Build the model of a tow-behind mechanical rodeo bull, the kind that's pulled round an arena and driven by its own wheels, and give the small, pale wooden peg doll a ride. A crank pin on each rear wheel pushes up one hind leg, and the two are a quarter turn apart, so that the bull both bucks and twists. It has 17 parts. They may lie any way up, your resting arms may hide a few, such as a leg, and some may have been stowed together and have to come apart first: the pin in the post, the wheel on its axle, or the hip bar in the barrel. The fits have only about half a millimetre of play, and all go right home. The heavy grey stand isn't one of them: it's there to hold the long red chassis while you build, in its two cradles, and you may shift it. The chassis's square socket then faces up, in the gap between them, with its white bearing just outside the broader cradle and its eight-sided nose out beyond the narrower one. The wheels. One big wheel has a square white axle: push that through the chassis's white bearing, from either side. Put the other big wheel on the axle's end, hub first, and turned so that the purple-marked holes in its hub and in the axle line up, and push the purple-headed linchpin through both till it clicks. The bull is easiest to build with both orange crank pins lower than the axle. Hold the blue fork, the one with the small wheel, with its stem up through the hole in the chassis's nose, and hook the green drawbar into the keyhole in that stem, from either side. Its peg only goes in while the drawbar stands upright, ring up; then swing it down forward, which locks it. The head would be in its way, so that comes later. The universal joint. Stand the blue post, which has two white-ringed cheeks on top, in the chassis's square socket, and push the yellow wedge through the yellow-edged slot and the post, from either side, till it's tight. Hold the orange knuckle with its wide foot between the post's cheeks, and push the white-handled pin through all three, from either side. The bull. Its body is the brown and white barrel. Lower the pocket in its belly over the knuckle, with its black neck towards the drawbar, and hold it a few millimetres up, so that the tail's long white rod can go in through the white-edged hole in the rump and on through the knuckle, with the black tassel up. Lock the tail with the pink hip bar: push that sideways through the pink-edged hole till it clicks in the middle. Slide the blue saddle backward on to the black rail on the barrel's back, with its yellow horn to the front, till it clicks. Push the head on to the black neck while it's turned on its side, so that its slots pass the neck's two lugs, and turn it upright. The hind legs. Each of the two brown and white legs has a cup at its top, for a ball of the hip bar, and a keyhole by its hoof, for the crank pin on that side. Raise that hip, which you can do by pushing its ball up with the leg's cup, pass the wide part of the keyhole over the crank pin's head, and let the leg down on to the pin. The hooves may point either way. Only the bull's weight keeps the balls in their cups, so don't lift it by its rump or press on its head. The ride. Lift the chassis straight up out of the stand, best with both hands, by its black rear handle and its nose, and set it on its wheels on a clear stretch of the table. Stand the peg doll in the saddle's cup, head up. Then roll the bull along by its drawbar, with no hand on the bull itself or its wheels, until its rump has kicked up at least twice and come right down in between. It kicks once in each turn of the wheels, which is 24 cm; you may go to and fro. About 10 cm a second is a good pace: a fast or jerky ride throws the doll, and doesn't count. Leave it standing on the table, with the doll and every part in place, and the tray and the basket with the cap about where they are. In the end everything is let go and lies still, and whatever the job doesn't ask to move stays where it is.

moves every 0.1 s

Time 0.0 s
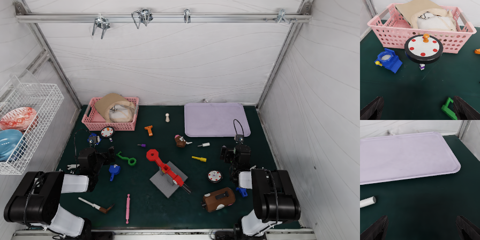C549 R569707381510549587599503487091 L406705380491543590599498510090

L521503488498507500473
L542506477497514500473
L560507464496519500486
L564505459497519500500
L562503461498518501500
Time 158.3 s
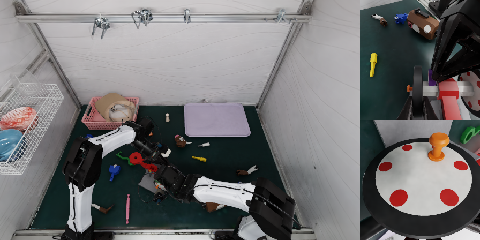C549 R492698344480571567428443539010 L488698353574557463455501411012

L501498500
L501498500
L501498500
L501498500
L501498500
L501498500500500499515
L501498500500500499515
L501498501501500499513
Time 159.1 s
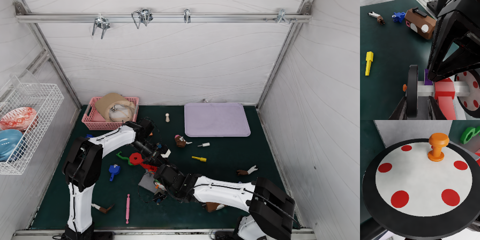C549 R492698344480572567428443539010 L487698352573557462455498411025

L504496506503500497500
L504496506503500497500
L504496506503500498500
L488488504501502499500
L473480502498504501500
L476481507499502500500
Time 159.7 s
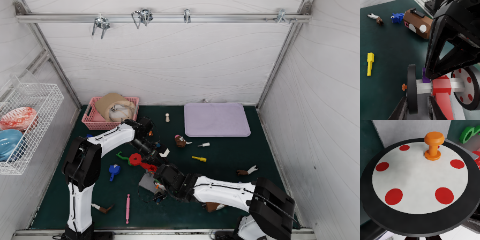C549 R492697344480571567428443539010 L486696352572558461452499412026

L484487511499499499500
L482483506494494506500
L478472506491491512500
R504503498497500495491 L467458507486480525540
R508505496494500489491 L456448507482469535540
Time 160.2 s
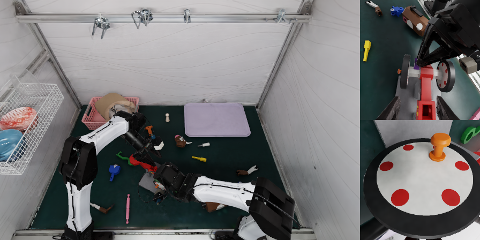C549 R492697344481572566427444540010 L476687353565564459463479409056

R510504495491500482491 L457459513487467533528
R513504493488499477491 L462472519494468528509
R515503493487499474491 L464493521496469525500
R516501492486499472491 L464505524497469524500
R515500493486499472491 L462508523498468523500
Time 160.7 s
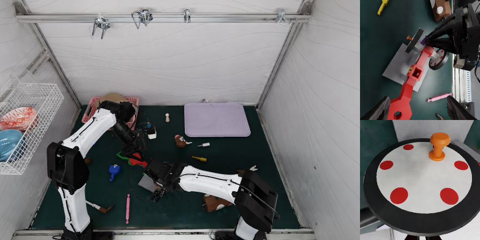C549 R491697345498582557417467545010 L462680356551581471508462408074

R514499494486499472491 L461508521499467522500
R513499495487499475491 L461507521501466521500
R512498495489499477491 L461506523502465521500
R509498496491499482491 L461505522503465520500
R505498498494499487491 L460504521504464520500
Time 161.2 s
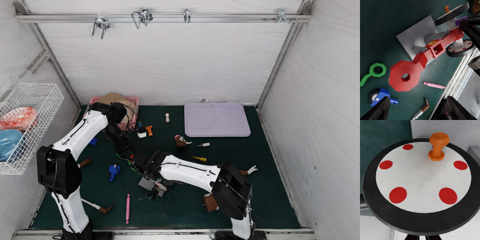C549 R489696345517587546412492548010 L448684357535591480552463423074

R503498499497499492491 L458504520505464520500
R500498501499499497491 L457504521507463521500
L458507522509463520500
L458510523510462519500
L459517525513462518500
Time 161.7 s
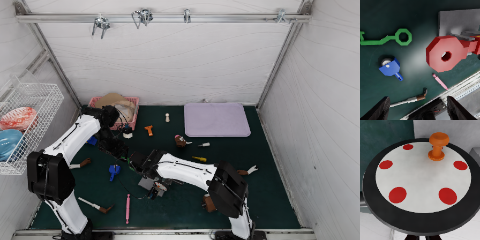C549 R489696345520587545412495548010 L433689357516598488586480453074

L458523528515461517500
L459536531518461516500
L459546536521461516500
L471544531518474511500
L483536528515486506500
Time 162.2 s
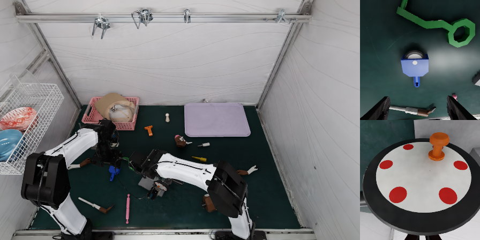C549 R489696345520587545412496547010 L421707355499600494599500487074

L494517525512495501500
L498507519508500499500
L498502517507499499500
L497502516506499500500
L496502516506498500500
L496501517506498500500
L496501517506498500500
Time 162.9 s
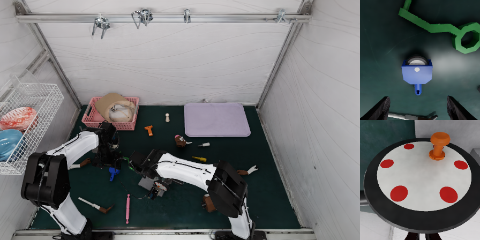C549 R489696345520587545412497547010 L420710355499600496599500489074

L496501517506498500500
L497501516506499500500
L498501513505499500500
L500500510504500500500
L500499506
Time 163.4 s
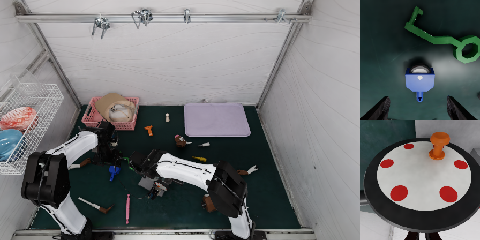C549 R489696345520587545412497547010 L420710359500600501599500490074

L500499503
hold
hold
hold
L501509502500501501500
L501519505501501502500
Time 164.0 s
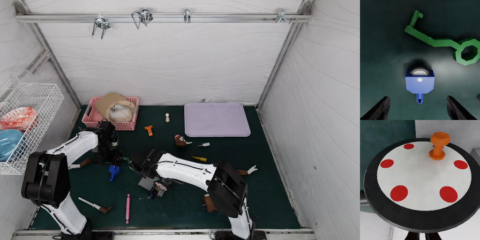C549 R489696345520587545412497547010 L420711360500600502599500490074

L502528505
L502533502501501501500
L501528496
L500522494499501500500
L500513493498501500500
